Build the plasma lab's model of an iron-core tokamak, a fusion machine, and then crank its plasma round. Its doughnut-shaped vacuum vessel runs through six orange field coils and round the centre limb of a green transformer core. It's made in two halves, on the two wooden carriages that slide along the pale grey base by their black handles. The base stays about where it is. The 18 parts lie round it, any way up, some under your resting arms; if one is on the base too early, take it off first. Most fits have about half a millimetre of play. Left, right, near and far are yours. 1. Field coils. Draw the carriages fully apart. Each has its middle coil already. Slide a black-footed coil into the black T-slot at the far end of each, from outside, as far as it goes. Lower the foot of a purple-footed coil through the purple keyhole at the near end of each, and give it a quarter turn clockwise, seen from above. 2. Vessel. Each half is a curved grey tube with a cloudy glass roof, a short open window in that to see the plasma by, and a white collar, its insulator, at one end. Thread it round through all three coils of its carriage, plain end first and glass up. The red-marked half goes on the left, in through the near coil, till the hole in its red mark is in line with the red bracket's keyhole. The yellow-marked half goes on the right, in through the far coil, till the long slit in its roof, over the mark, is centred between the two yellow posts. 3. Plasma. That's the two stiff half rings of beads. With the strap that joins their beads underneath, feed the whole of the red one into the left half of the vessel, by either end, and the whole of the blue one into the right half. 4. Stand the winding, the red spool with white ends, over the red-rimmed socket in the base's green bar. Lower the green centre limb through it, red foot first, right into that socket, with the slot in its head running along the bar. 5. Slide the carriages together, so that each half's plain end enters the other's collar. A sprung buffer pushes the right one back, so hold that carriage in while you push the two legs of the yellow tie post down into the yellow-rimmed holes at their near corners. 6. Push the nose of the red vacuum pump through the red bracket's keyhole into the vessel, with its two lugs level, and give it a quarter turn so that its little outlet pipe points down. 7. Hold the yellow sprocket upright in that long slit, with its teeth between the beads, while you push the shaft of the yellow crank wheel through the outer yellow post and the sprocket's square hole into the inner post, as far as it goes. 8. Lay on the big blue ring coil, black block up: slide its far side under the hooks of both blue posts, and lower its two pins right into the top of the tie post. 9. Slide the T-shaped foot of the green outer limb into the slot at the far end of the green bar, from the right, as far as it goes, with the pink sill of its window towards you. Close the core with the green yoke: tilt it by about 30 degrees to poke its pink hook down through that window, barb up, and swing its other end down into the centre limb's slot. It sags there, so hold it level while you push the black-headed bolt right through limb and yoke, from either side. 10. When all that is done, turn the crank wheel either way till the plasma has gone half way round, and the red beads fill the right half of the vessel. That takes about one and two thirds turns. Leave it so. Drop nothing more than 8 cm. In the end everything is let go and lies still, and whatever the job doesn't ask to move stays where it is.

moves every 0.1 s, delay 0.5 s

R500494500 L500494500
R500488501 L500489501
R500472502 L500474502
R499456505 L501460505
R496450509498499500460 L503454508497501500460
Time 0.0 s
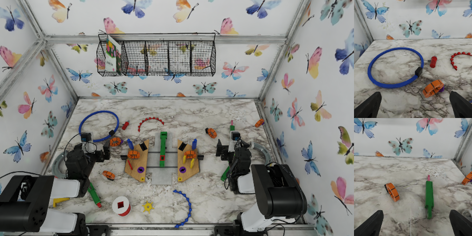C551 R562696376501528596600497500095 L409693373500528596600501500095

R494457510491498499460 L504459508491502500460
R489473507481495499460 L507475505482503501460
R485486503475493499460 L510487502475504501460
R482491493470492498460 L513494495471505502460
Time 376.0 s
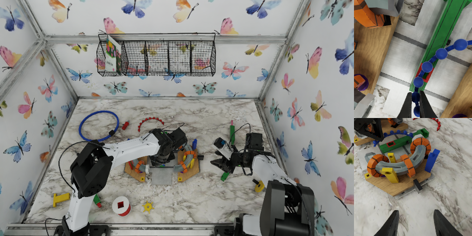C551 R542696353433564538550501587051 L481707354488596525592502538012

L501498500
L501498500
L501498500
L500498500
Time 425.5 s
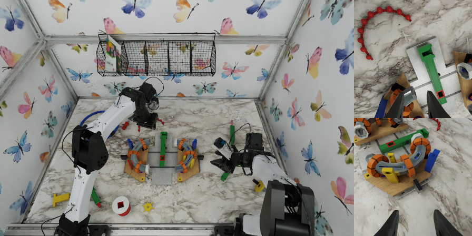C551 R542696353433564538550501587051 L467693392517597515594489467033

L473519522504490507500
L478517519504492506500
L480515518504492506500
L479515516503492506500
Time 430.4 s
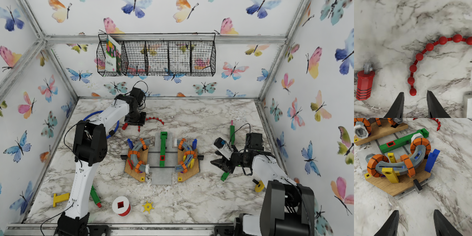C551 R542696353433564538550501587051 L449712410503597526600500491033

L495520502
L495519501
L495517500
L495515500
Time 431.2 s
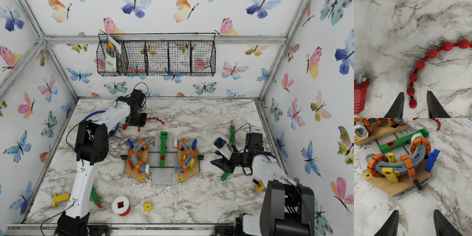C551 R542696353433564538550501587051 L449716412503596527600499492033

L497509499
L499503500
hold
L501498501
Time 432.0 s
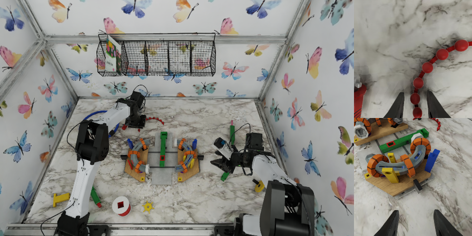C551 R542696353433564538550501587051 L447720412502597525600500492033

hold
hold
hold
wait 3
L500499500500500500467
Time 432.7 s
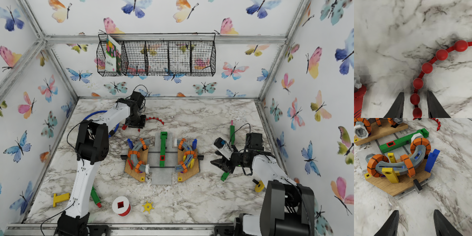C551 R542696353433564538550501587051 L447720412502597525600500492033

L500499500500500500467
L499499500500499500487
L499499499500499500489
L499499499500500500489
L499499499500500500489
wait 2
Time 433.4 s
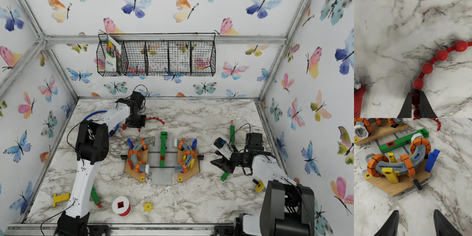C551 R542696353433564538550501587051 L448720412503597526600499492012

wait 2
R502498502499502500500 L499497500
R504496503497503499500 L499496500
R510491505494508497500 L500490499
R516486508491513495500 L500484499
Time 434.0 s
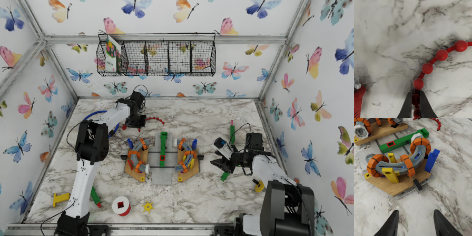C551 R542696353433564538550501587051 L448720412503597526600499492012

R522481508489518493500 L507474498500502500490
R526479506487521492500 L515465498501504500490
R526480501487522492500 L529461497504508499490
R525482498487521493500 L538461494505511498490
R524486496487520494500 L543464490504513498490
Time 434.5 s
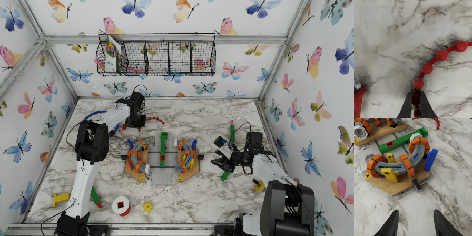C551 R543695354435566538553503585051 L448720411503597525600499492012

R523486495488519494500 L546462490505514498490
R523485494490519494500 L544460491507514497490
R523483493491519494500 L543461490507514497490
R518487494493515495500 L533466493506511497490
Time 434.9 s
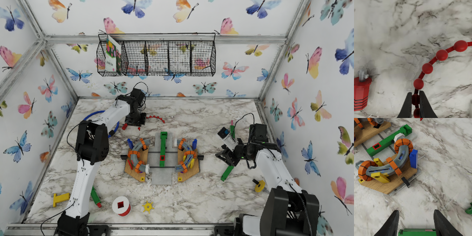C551 R548688356445573542565505576051 L450715410503597524599500490012

R518486494493515495500 L533466492506511497490
R519486492493516495500 L535466490506512497490
R521481491494517494500 L541462486506514496490
R518484493496514495500 L534464491506511496490
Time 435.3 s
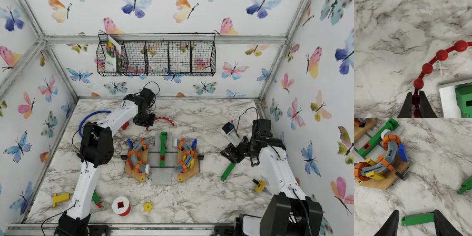C551 R553684355456579542576509564051 L462709406506597525597500477012

R518484492496515495500 L535462488507512496490
R519484490495516495500 L535463485507512496490
R522480488494518494500 L539461481507514496490
R518482491496514495500 L531466487506511496490
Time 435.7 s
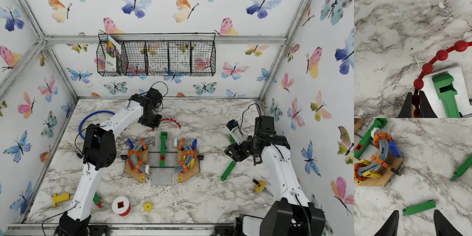C551 R557680354464584541584509553051 L471705402509596525594500466012

R518484489496514495500 L533466484506511495490
R517486487496514495500 L533465482506512495490
R519483486496516495500 L536462478506513495490
R516484490498513495500 L529466484505511495490
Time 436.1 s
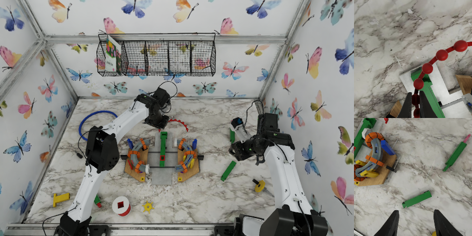C551 R561675351473587541590508543051 L481700398513595527590500456012

R514487491499511496500 L532465481505512495490
R512491492499509496500 L531464478506512495490
R511491493499509497500 L534463473506514495490
R510490496500508497500 L528467479505511495490
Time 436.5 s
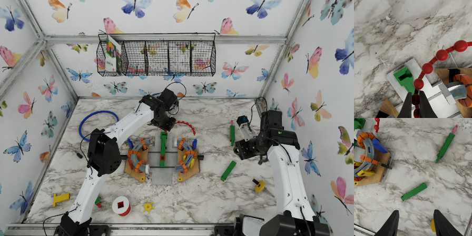C551 R564671349481589540595506532051 L489695392517595527585500447012

R509491498501506497500 L529466477505512495490
R508493498501505497500 L528465476505512494490
R507494499501504498500 L531464471506514494490
R506494500501504498500 L524467477505511495490
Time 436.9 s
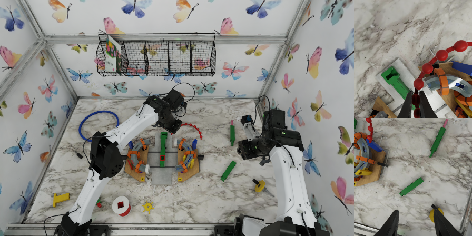C551 R567668346486591540597504524051 L497690386521594527578500438012

R506494500502503498500 L527466473505512494490
R505494500502503498500 L528467471505513494490
R504496500 L528468468505514494490
R502498501 L532477465504515495490
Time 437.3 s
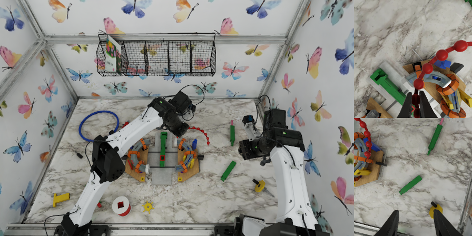C551 R567667345488591539598504522051 L505685379526593526571500430012

L533486464503516496490
L528491471503514497490
L525504476501513499490
L523515479500512500490
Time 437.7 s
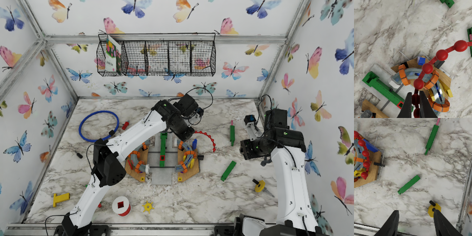C551 R569666345490591540598502519051 L512681371529592525563501422012

L524527478499513502490
L521525484499510501490
L523528483499511501490
L523534482499511502490
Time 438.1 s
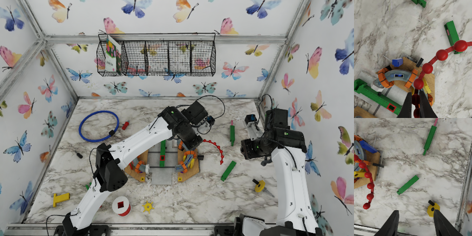C551 R569666345491591541598501518051 L520679359533592521550502413012

L524541478498512503490
L521535482498510502490
L520535480498510502490
L519535480499511501490
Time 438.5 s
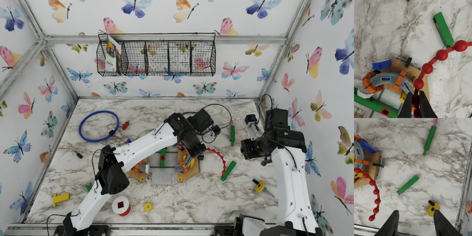C551 R569666345491591541598501518051 L524685353532593517542502409012

L520540476498512502490
L518532481498510501490
L518533482498509501490
L515532484499508500490
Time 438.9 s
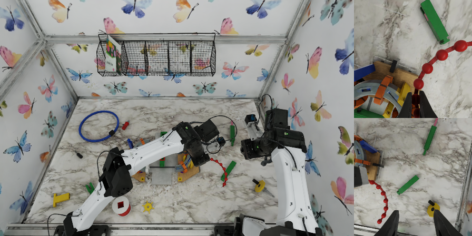C551 R569666345491591541598501518051 L527694347528595512533502406012

L514534485499507501490
L512528488499506500490
L513524492499505499490
L511522494499504498490
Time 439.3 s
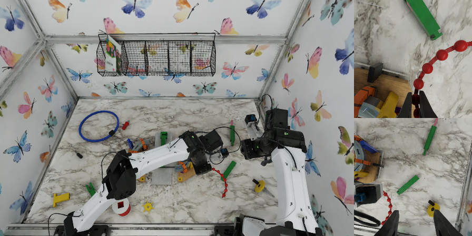C551 R569666345491591541598501518051 L530703341526596508525502403012

L510522496499503498490
L509522495499503499490
L510520496499503499490
L510519496499503498490
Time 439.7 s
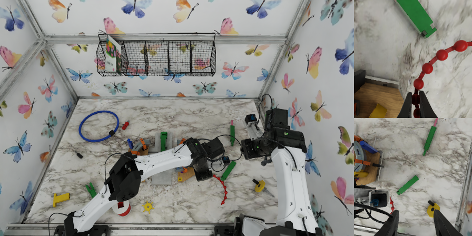C551 R569666345491591541598501518051 L530710338524597507521502402012

L509520495
L508519495
L509516496
L510515496
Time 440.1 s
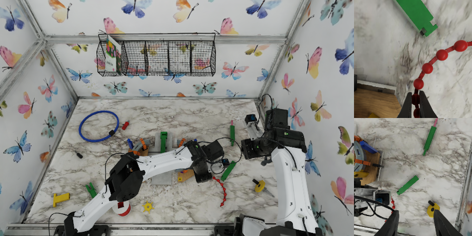C551 R569666345491591541598501518051 L531713338524597506520502402012

L508514495
L507514495
L507513495
L507512495
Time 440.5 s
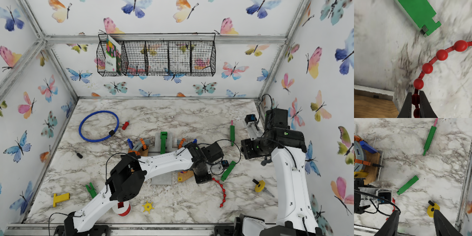C551 R569666345491591541598501518051 L531716338524597506519502402012

L507512495
L507511495
L506510495
L505506497
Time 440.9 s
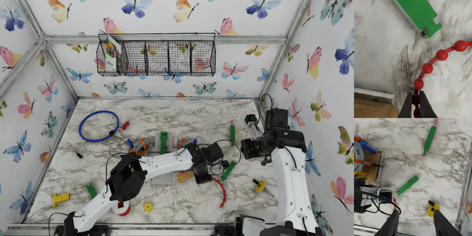C551 R569666345491591541598501518051 L531717339525597507519502402012

L505498499
L504498500
L503498500
L501498500
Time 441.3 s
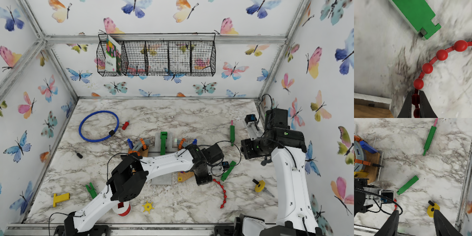C551 R569666345491591541598501518051 L532720337524597505518500402012

L500498501
L500498501
L500498501
hold
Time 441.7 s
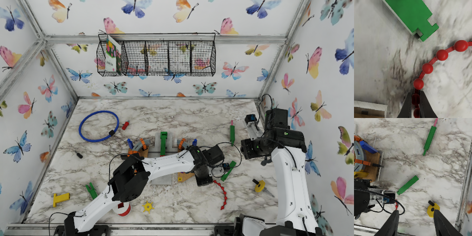C551 R569666345491591541598501518051 L533720337525597505517500402012

L500498501
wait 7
L500499500500500500518
L500499500500500500518
L500499500500500500515
hold
hold
hold
hold
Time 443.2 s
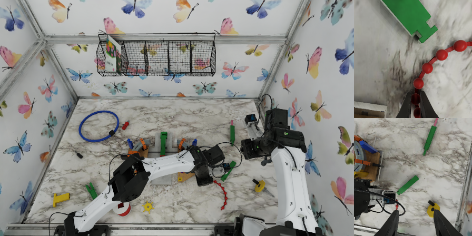C551 R569666345491591541598501518051 L533720337526597505517500402021

hold
L498499500
L498497500
L497491499
L496485499
R498502500499497499482 L495475499
R497504501499495499482 L494464500
R493508502498490498490 L491453504501499499500
R490510503498485497500 L488443507501498498500
R490509503498485497500 L489448508501498497500
